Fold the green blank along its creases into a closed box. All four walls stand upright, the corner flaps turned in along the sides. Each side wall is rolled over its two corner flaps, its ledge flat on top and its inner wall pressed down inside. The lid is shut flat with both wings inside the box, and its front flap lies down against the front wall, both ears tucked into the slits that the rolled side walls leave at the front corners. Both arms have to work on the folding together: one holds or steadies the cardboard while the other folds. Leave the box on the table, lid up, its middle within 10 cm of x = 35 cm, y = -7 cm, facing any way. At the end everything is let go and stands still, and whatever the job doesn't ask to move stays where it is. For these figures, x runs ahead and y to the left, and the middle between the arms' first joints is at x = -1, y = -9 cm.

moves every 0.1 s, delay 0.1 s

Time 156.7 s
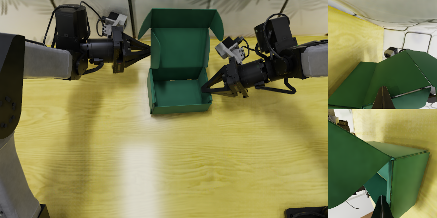C566 R528644328413548495548587506000 L497633349596520517519402506000

R501507501 L505491480500507498500
R501507501 L505492485500506498500
R501507501 L505494488500505499500
R501507501 L505495490500505499500
R501507501 L505495490500505499500
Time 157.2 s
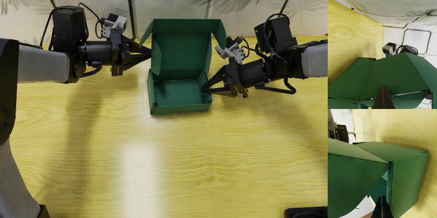C566 R528644328413548495548587506000 L497632347597520516519402506000

R501507501 L505495491500505498500
R501507501 L505496491500505498500
R501507501 L505496491500505498500
R501507501 L504496491500505499500
R501507501 L503497493500504499500
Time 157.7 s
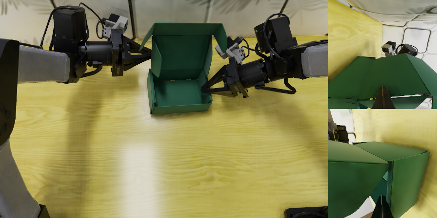C566 R528644328413548495548587506000 L498631346597519514519402505000

R501507501 L501498496
R501507501
R501507501
R501507501
R501507501 L500500502
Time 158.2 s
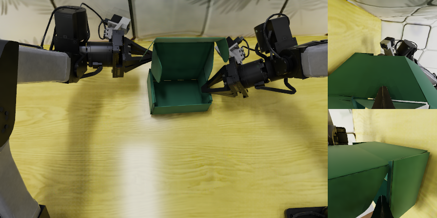C566 R528644328413548495548587506000 L498630344598518511518402505000

R501507501 L500500502
R501507501 L500500502
R501507501 L500499502
R501507501 L500500502
R501507501 L500500502
R501507501 L500499502
R501507501 L500500502
R501507501 L500500502
R501507501 L500500502
R501507501 L500499502
R501507501 L500500502
R501507501 L500500502
R501507501 L500500502
R500507502 L499500503
R500506503 L499501503499499500500
R498506503500502498500 L499501504
R497506503 L499501505
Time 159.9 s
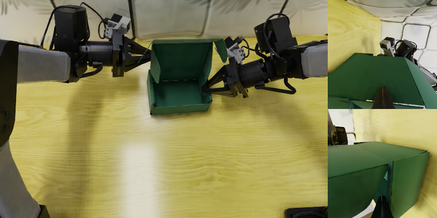C566 R528644328413548495548588506000 L498630344598518511518402504000

R496505503 L499501505
R496505503 L499503504
R497505503 L498505502
R498505502 L498506502
R500503502500502498500 L498506502
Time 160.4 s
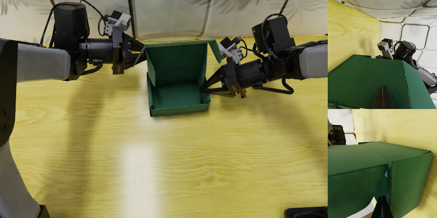C566 R526644328413548495548587505000 L498629345598518511517402503000

R502501501500504498500 L499506501
R504497498500505498500 L499506501
R506493494500505498500 L499506501
R509490490501504498500 L499506501
R509487487 L500506500
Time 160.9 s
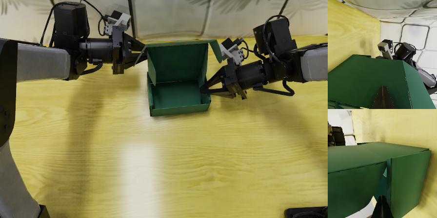C566 R527644327413549497549587503000 L498629345598518511517402504000

R509486491503501500500 L500506500
R507485495505500502500 L500504500
R504486502506500503500 L500502500
R501487505507500504500
R500491506507500504500
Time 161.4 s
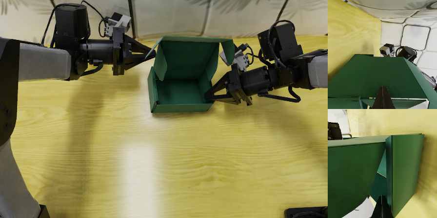C566 R529645323415552498552585501000 L498630345598518511518402505000

R499495505507500504500
R500498504506500504500
R501501503504500503500 L500501499
R502501502503500502500 L500499498
R502502501501500501500 L501498497501500500500
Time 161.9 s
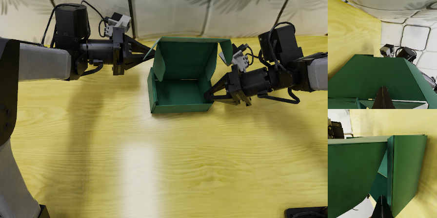C566 R529645323414550498550586503000 L498630345598518511518402505000

R502502501 L502495495502499500500
R502502501 L502492494503498500500
R502502501 L502492491504497500500
R502502501 L503489488505497499500
R502502501 L503487485506498499500
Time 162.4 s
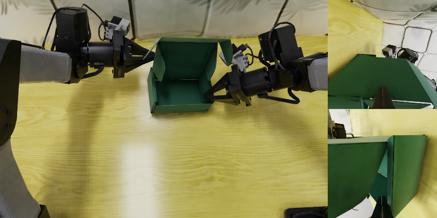C566 R529645323414550498550586503000 L498632344597520513519402509000

R503502501 L503483485507499499500
R503502501 L503483487507501499500
R502502501 L503485488506502499500
R502502501 L503486490506503499500
R502502501 L503487490506503499500
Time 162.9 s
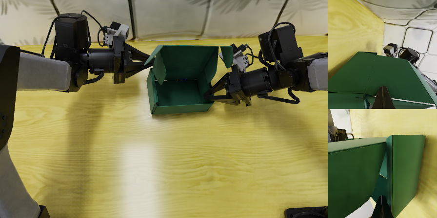C566 R529645323414550498550586503000 L498633342597520515519402510000

R503502501 L503487490506503499500
R503502501 L503487490506503499500
R503502501 L503487490506503499500
R502502501 L503487490506503499500
R502502501 L503488492505503499500
R502502501 L502491495504502499500
R503502501 L500496497
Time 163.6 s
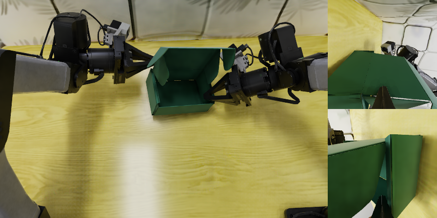C566 R529645323414550498550586503000 L499630340597520515519402506000

R503502501 L500499497
R502502501 L500499498
R502502501
R502502501 L500498501
R503502502
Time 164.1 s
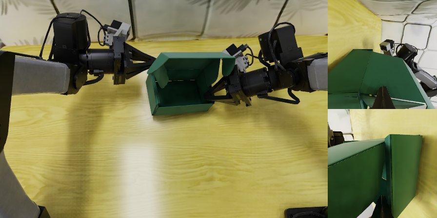C566 R529645323414550498550586503000 L499630339597519514518402505000

R503502502
R502502501
R502502501
R502502501
R503502502 L496502497499501500500
R502502502 L492504493499503500500
R501501503 L485504493499503500500
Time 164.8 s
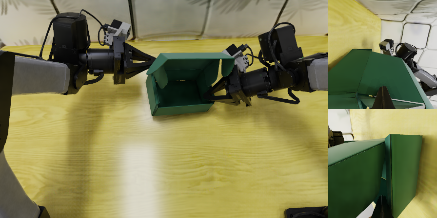C566 R529645323414550498550586503000 L499629339597518513518402504000

R501501503501502500500 L480505494497503500500
R500501504 L477509497495499502500
R499500504 L479513499494497504500
R498500504 L477513493492496509500
R497500504 L473514487491494513500
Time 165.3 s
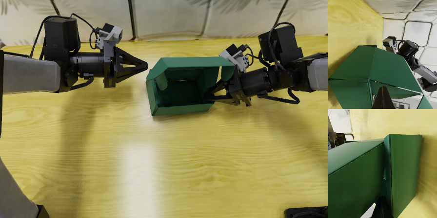C566 R529645323414550498550586502000 L493632337597520512520402505000

R496500504503501501500 L462508484492491519500
R495500503503501501500 L455503484493488523500
R495500503503501501500 L456499485494486527500
R495500503 L460496487495485529500
R496500502502500500500 L469494485495484529500
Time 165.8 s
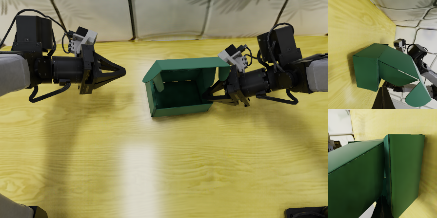C566 R528645323413550498550587501000 L480630332589540523539408510000

R496501500 L472493484494483529500
R498500498501500499500 L474494481494482530514
R499499496500500499500 L475496478493481530508
R501495495 L477497476493481530509
R501492494 L475496478493480530500
